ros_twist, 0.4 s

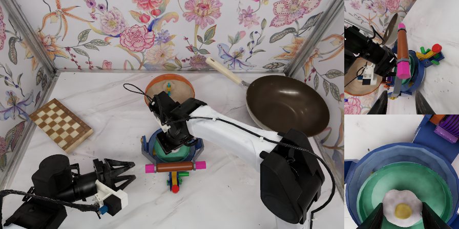R 331 -1 68, 18 12 -98, 54 -84 0, 54. L 206 116 142, 41 -87 -27, -57 -1 -82, 40. Camera 8 8 696, 58 -1 -81, 0 -100 1

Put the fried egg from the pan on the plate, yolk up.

right_twist: {linear: {x: -0.005, y: -0.004, z: -0.021}, angular: {x: -0.01, y: 0.02, z: 0.01}}
right_gripper: {position: 0.050}
left_twist: {linear: {x: 0.000, y: 0.000, z: 0.000}, angular: {x: 0.00, y: 0.00, z: 0.00}}
left_gripper: {position: 0.040}
